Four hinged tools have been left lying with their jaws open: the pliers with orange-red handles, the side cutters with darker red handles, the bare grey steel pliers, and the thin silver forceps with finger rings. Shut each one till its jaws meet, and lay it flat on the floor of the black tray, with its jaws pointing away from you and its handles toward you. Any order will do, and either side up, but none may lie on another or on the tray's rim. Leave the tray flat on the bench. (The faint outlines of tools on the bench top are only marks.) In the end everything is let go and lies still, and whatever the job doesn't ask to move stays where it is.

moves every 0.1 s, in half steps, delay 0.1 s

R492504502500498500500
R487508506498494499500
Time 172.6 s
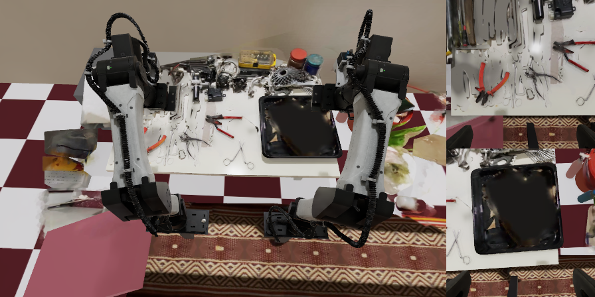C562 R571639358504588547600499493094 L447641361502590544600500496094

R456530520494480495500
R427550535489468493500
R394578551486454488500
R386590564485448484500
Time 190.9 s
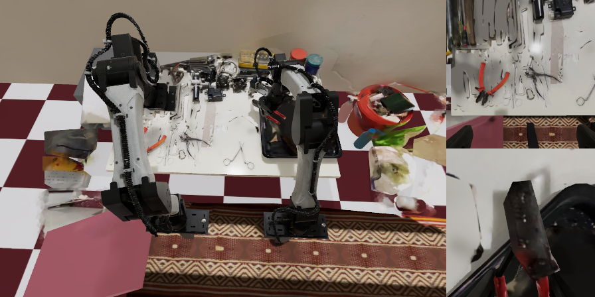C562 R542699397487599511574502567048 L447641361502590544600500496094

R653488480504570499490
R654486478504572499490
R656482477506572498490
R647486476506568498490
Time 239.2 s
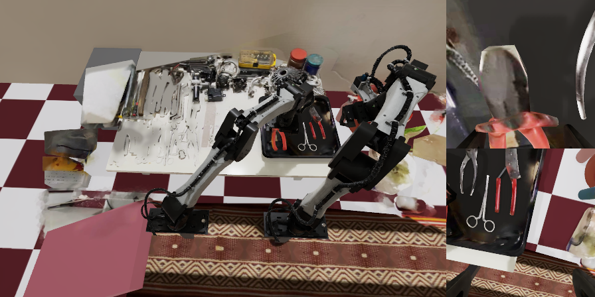C562 R603667364494596527598501520093 L550711377503600503599497487070

L476356489523500480500
L465316488535500472500
L432314477540498479523
L408336467538498488523
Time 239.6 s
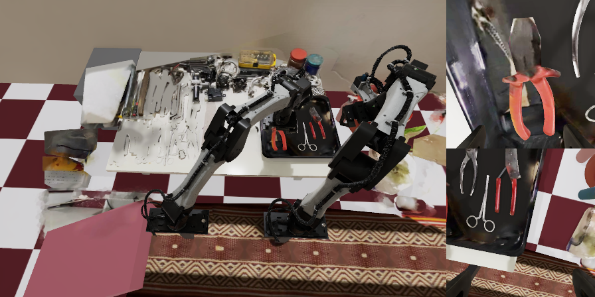C562 R603667364494596527598501520093 L545696372508599508599493486076

L390396463533498505512
L381446459526498515500
L402478474520496517500
L427484487517496514500
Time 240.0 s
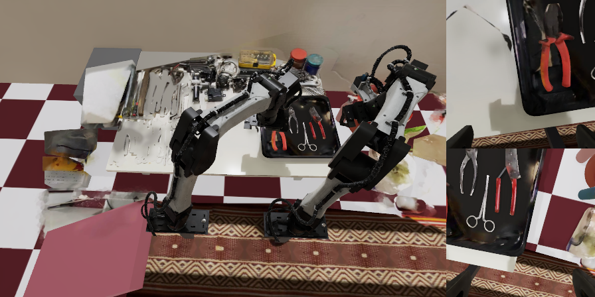C562 R603667364494596527598501520093 L531680364508598518599494485093

L460478506516498505500
L474478510515498502500
L483476512515498500500
L483476512514498498500
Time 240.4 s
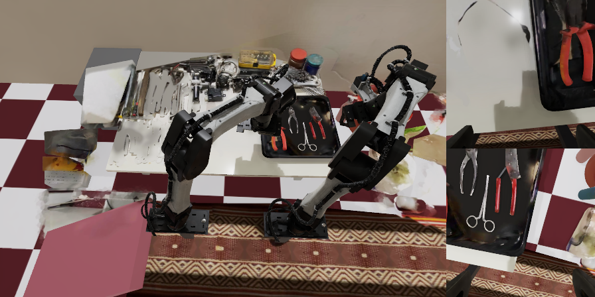C562 R603667364494596527598501520093 L524681361502598520599501485093

L485474511512498498500
L484474509512498498500
L486476509510498499500
L490486507508498500500
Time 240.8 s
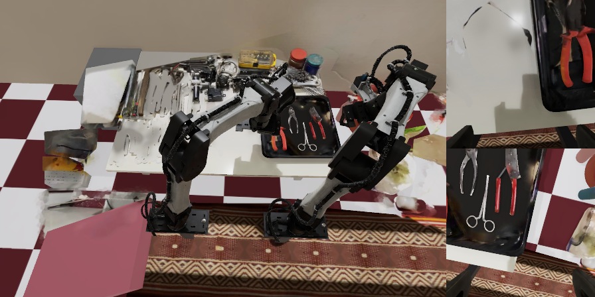C562 R603667364494596527598501520093 L523679362503597523599501485093

L495498504
L499506502
L501504502
hold
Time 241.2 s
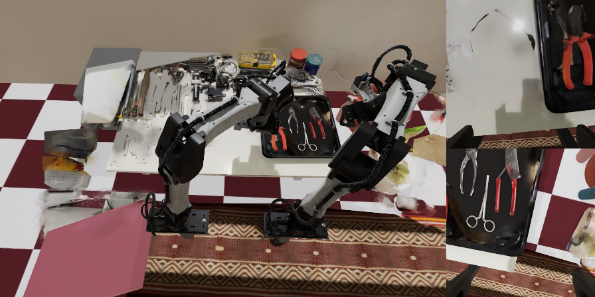C562 R603667364494596527598501520093 L522678363502596526599501486093

hold
hold
hold
hold
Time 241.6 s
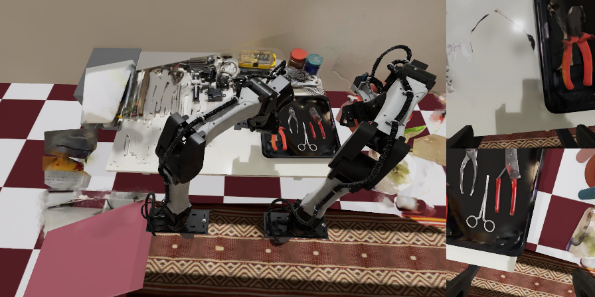C562 R603667364494596527598501520093 L522678363502596526599501486093

hold
hold
hold
hold
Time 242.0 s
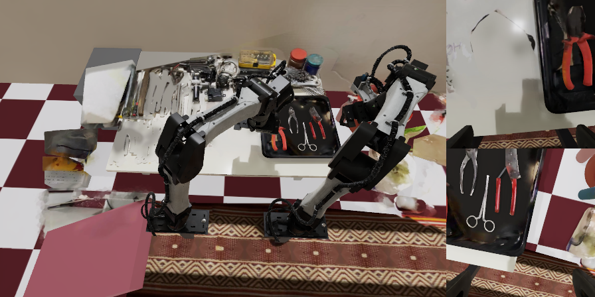C562 R603667364494596527598501520093 L522678363502596526599501486093

hold
hold
hold
hold
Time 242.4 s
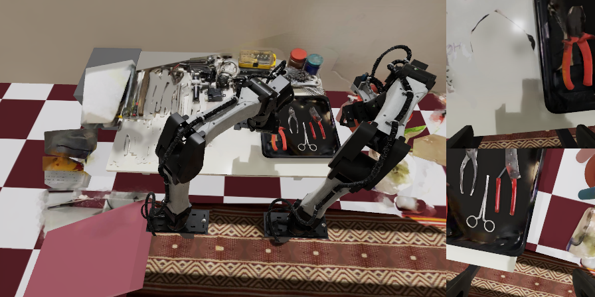C562 R603667364494596527598501520093 L522678363502596526599501486093

done
